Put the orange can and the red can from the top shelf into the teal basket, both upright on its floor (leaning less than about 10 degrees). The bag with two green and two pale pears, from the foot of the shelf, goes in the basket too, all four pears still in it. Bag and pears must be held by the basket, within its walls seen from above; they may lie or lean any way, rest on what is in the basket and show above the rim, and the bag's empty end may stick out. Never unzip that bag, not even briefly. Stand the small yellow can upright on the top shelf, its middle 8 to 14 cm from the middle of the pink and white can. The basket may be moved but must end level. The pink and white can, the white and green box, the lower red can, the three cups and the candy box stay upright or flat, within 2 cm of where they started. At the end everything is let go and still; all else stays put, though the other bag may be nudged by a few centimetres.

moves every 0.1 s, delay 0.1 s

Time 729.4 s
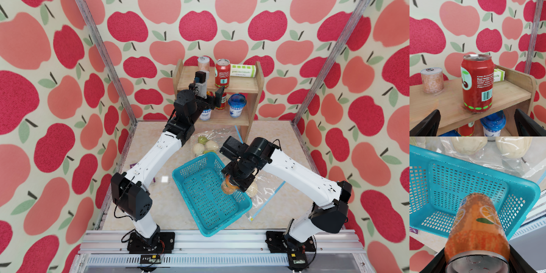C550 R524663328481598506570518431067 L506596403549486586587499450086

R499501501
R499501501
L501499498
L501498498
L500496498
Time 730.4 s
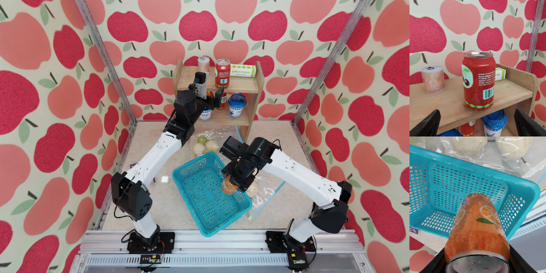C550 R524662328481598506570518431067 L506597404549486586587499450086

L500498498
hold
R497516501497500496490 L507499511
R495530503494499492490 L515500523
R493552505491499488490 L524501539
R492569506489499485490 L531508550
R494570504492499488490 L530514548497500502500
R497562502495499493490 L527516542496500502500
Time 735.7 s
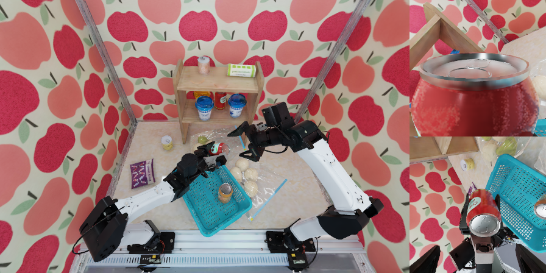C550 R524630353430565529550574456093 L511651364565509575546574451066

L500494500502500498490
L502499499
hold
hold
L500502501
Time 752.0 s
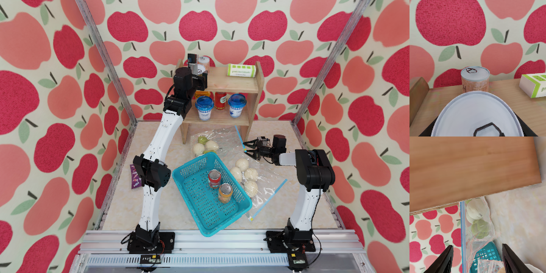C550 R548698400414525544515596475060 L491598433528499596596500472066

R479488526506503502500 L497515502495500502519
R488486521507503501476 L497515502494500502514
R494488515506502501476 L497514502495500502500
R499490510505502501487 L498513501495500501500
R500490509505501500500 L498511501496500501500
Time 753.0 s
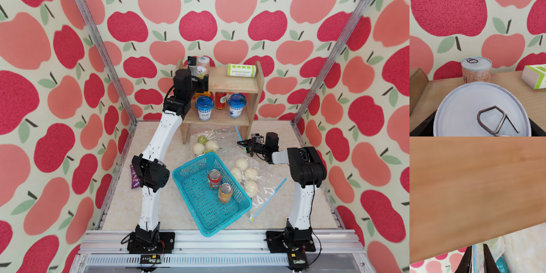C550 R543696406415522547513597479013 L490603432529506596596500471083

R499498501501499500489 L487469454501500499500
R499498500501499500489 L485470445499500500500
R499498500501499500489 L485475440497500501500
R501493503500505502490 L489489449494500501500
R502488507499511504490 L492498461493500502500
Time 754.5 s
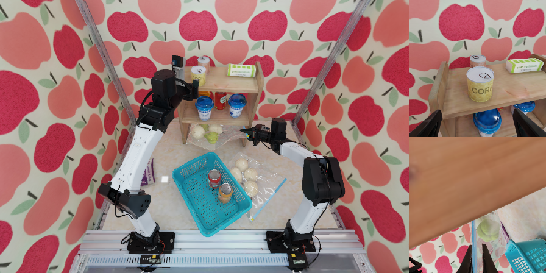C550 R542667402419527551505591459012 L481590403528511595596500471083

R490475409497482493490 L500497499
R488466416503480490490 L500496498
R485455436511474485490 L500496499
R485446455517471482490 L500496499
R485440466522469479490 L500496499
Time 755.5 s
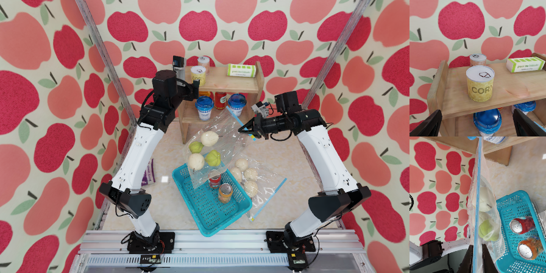C550 R527622362419554522558580519012 L481591404528512595596500472083

R497501434505500470490 L500497499
R506500449505504475490 L500497499
R515501473503507484490 L499498499
R519503488500508490490 L499498499
R518503495499507494490
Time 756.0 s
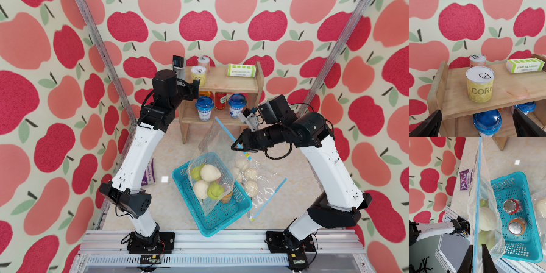C550 R521621344433571523574560529011 L481590404528511595596500471083

R513500495499505497490
R510498494499504499490
R509497494
R507496493
R506497494
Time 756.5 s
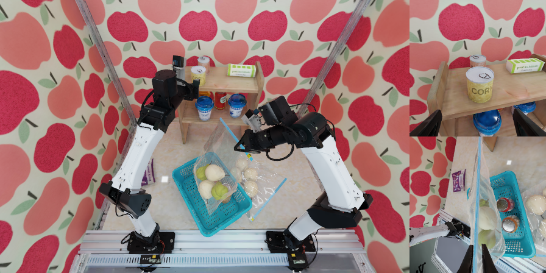C550 R524623344437574525578557525011 L481590404528511595596500471083

R503499497
hold
R499503501
R499504502
R499503502
R499503502
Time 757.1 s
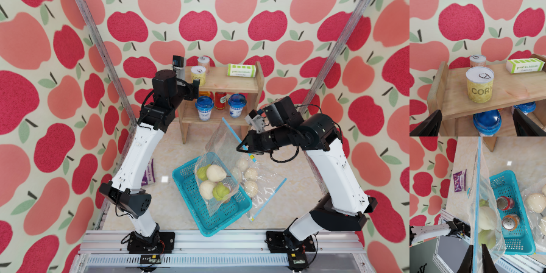C550 R526621342437573526578558524011 L481590404528511595596500471083

R499502501
R498502501
R498502501
R498502501
R499502501
R488508494502499496490
R477513488505499492490
R465518481508500488490
R461517481512502486490
R465522488513505487490
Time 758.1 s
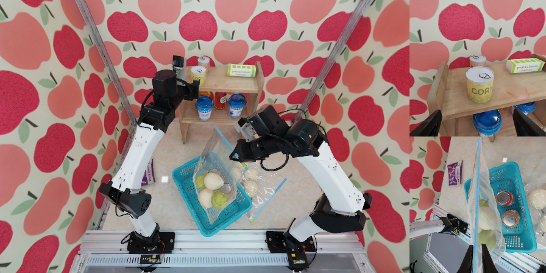C550 R518627335443579524581550530011 L481590404528511595596500471083

R469528496513507488490
R477530501512508490490
R480528503511507493490
R488522505509506497490
R495518507506505500490
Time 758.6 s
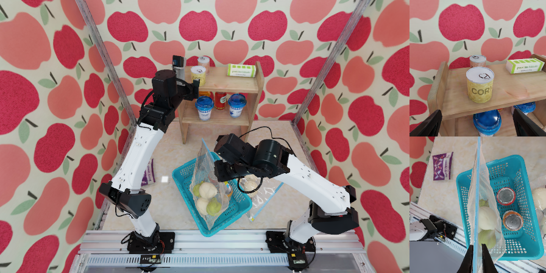C550 R505642329458584533589531534011 L481590403528511595596500471083

R501513507504504503490
R505509505503502504490
R506506504502502503490
R502505503
R499505503501501500540
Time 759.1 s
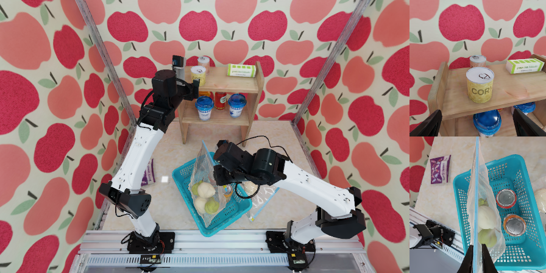C550 R506646329455582536588534533011 L481590403528511595596500471083

R499505502501500499540
R500504501501500498538
R500501501501500499511
R500501501501501499505
R501501502
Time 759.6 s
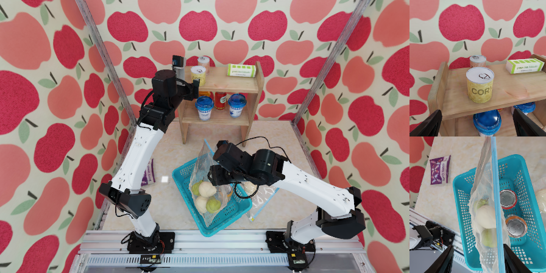C550 R506647330455582536588534533060 L481590403528511595596500471083

R501501502
R501500502
R507489496
R512477491
R522465488501500501534
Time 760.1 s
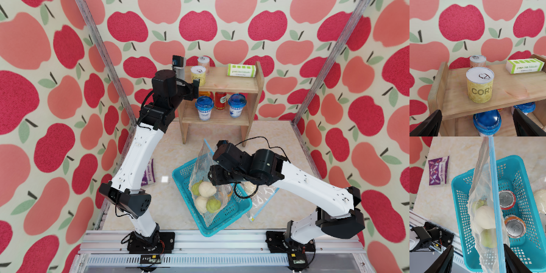C550 R506646330456582537589533532060 L481590403528511595596500471083

R530459486502500502534
R546465494503500504518
R559466501505500508500
R557471505505499509500
R545478502505497508500
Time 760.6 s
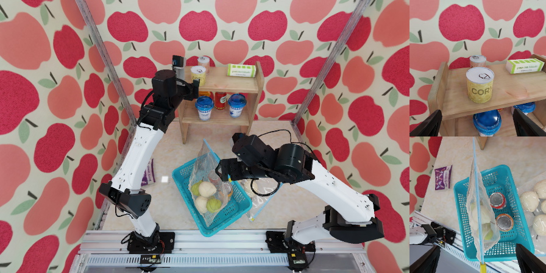C550 R519633330452577542588538530093 L481590403528511595596500471083

R519489497502494505500
R503499495500493501500
R496500495500493501500
R496499495500495501500
R497499496500496501500
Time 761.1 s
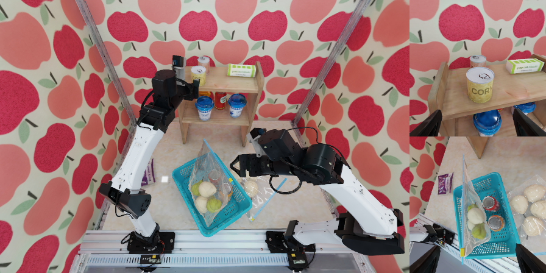C550 R528629331449574544586541532093 L481590403528511595596500471083

R498498497500496501500
R498498497500497501500
R499498498
R500498499
R501498500
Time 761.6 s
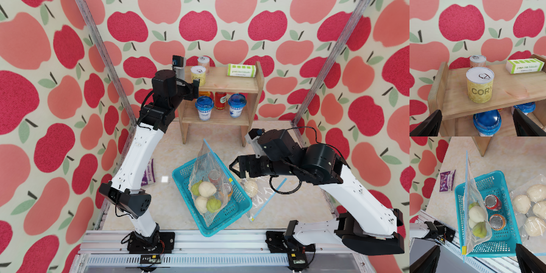C550 R527630330447574541584541535093 L481590403528511595596500471083

R501498500
R501498500
R501498500
R501498500
R501498500
R501498500
hold
hold
R501498500
R501498500
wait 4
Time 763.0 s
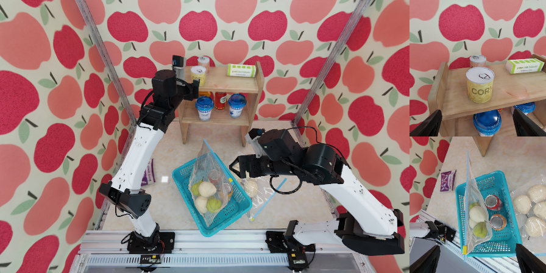C550 R527629330446573541584542535093 L481590403528511595596500471083

hold
hold
hold
hold
hold
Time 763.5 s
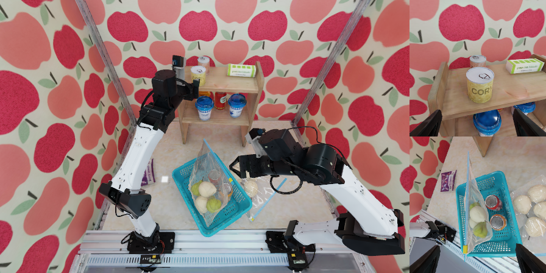C550 R527629330446573542584542535093 L481590403528511595596500471083

done
